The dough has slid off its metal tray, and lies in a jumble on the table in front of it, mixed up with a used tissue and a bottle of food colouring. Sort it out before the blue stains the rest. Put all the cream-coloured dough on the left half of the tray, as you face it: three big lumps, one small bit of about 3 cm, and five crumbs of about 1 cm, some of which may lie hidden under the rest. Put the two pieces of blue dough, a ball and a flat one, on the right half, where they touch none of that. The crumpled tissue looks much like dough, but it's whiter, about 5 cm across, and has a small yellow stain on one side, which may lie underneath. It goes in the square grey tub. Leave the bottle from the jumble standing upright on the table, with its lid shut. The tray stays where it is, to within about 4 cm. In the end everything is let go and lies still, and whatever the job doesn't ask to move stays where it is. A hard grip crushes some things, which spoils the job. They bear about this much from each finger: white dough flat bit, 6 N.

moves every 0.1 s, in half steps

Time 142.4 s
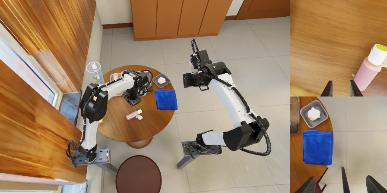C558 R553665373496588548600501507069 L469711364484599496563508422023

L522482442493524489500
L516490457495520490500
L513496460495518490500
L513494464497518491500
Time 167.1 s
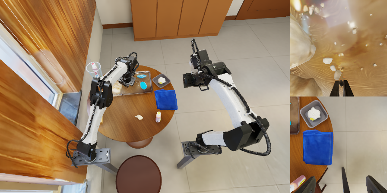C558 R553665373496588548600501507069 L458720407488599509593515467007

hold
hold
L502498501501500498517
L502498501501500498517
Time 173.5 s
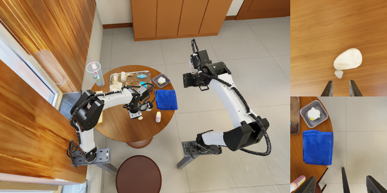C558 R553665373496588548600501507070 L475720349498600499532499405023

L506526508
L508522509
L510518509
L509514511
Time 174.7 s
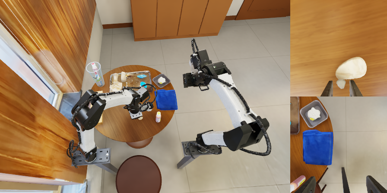C558 R553665373496588548600501507070 L476723350500600501532500405023

hold
hold
L498500499500500500483
L500500500500500500483
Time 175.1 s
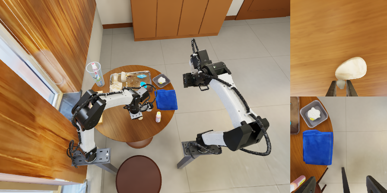C558 R553665373496588548600501507070 L476723350500600500532500405013

L500500500500500500492
hold
hold
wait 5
L498460506502496501490
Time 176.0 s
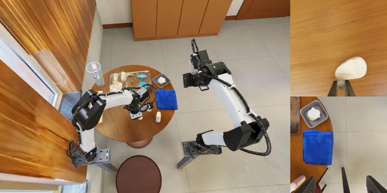C558 R553665373496588548600501507070 L476723350500600500532500405010

L495420509502490501490
L487412536503478503504
L481414561508468502500
L472436556505468504500
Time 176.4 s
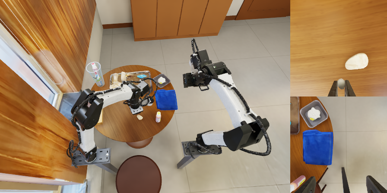C558 R553665373496588548600501507070 L477714356501600502539501408010

L460460561504464508500
L459480565501462511500
L466490556501468511500
L463492566503466509500
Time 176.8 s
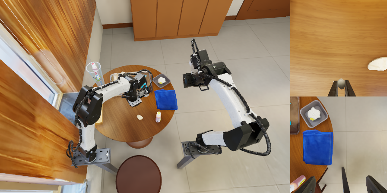C558 R553665373496588548600501507070 L473712366499600503554503416010

L461488570503464509500
L468484563504468508500
L465486571504464508500
L461488570503462509500
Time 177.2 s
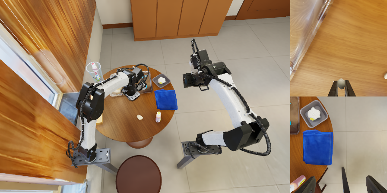C558 R553665373496588548600501507070 L470712376498600505566505425010

L468488561503466509500
L463490566503464509500
L458488567503462511500
L465488558501466509500
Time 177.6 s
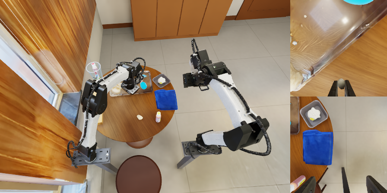C558 R553665373496588548600501507070 L467711388496600507578507437010

L458492562501462511500
L456492560501462511500
L462492555501466511500
L461506544501468511500
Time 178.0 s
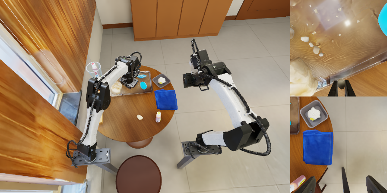C558 R553665373496588548600501507070 L464712399493599508587510451010

L463514530498470512500
L469520526499472510500
L471518525499474510500
L471508518500480508500
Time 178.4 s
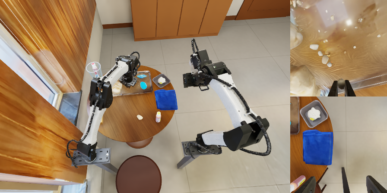C558 R553665373496588548600501507070 L462716403491599506591511461010

L475506513502486507500
L477506505500490506500
L480510504500492506500
L480516502500494506500
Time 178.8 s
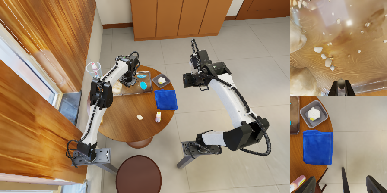C558 R553665373496588548600501507070 L461717404490599506592511464010

L482522503500494506500
L482524505500494506500
L484514510503494505500
L484510510505496506500
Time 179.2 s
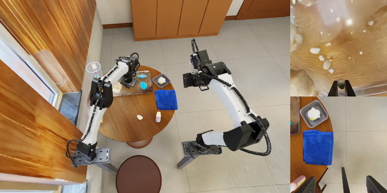C558 R553665373496588548600501507070 L461719404490599505593511464010

L483510507502496507500
L483508507502496507500
L484502510503496505500
L484502510503496505500
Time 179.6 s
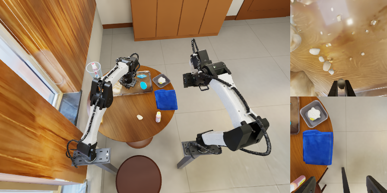C558 R553665373496588548600501507070 L461720404489599505593512464010

L487502508503496505500
L489502507
L494498505
L499496504
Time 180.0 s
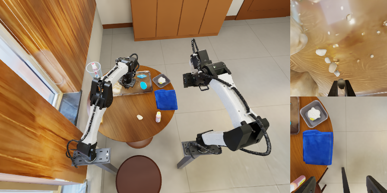C558 R553665373496588548600501507070 L459720404487599505593514466010

L501496503
L503496503
L503496503
L503496503
hold
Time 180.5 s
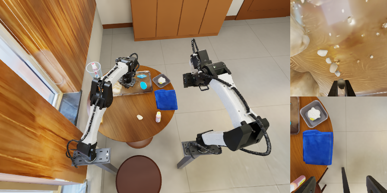C558 R553665373496588548600501507070 L459720405487599506593514466010

hold
hold
hold
L501502498500500500514
L501500498500500500514
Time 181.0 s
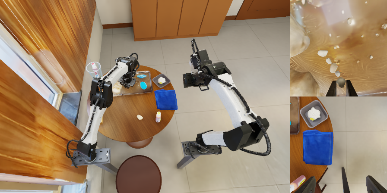C558 R553665373496588548600501507070 L459720405487599506593514466018

L501500498500500500510
hold
hold
hold
L503480497498496499500
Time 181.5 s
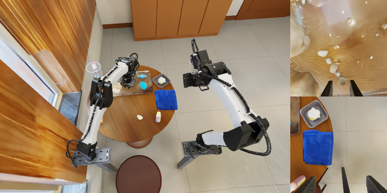C558 R553665373496588548600501507070 L459720405487599506593514466023

L504458493499494497500
L515442473499480496500
L521440448495466494500
L527450420494456494500
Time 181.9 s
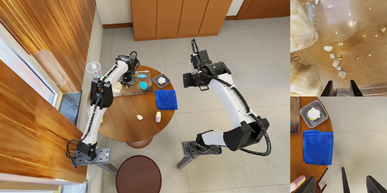C558 R553665373496588548600501507070 L459717404486599505596514477023

L539450403497454491500
L545448395501452490500
L552450407507448485500
L555456419512446483500
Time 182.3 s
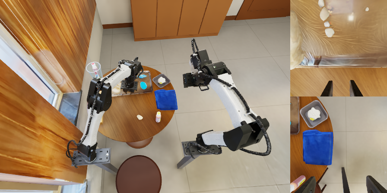C558 R553665373496588548600501507070 L464714388485599499599515499023

L552464420510444482500
L552468420510444482500
L554468421510444482500
L553468418510444482500
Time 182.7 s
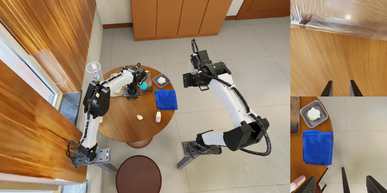C558 R553665373496588548600501507070 L470714375488599498596512524023

L553468418510444482500
L552470416508444482500
L549470417507444483500
L537472442505458485500
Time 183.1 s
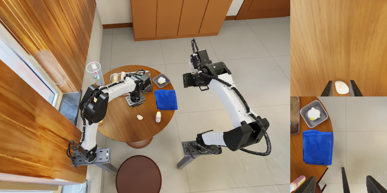C558 R553665373496588548600501507070 L476713362492600498588508547023

L534474446505462485500
L531478449504464487500
L527480441502466488500
L527476454502476488500
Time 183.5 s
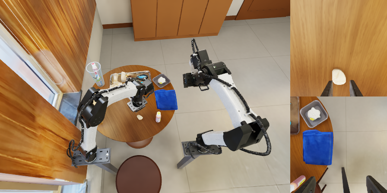C558 R553665373496588548600501507070 L479714355494600499579505561023

L519484466502480488500
L514492475504482489500
L512496474501486490500
L514494475501490490500
